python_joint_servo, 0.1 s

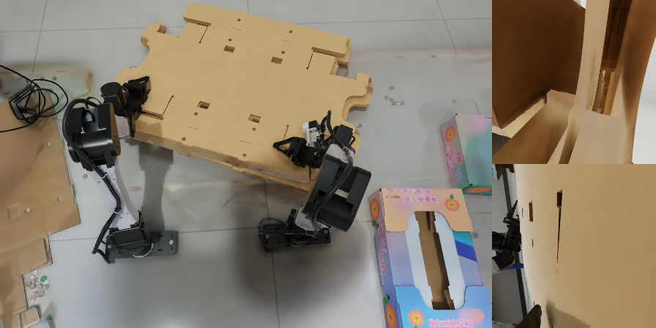R joints -29 84 32 -31 -59 1, 254 -203 77, 47 72 -51, -17 -50 -85, 53. L joints 8 126 57 45 28 -84, 532 223 48, 87 -35 -35, 35 -5 94, 43. Camera -146 -32 1007, 36 -6 -93, -7 -100 4
right.servo_j([-0.504, 1.466, 0.559, -0.545, -1.025, 0.025])
right.gripper.move(0.053)
left.servo_j([0.139, 2.199, 0.999, 0.790, 0.490, -1.462])
left.gripper.move(0.043)

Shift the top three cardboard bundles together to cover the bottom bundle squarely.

right.servo_j([-0.532, 1.446, 0.591, -0.503, -0.989, 0.048])
right.gripper.move(0.043)
left.servo_j([0.146, 2.159, 0.986, 0.856, 0.492, -1.385])
left.gripper.move(0.031)
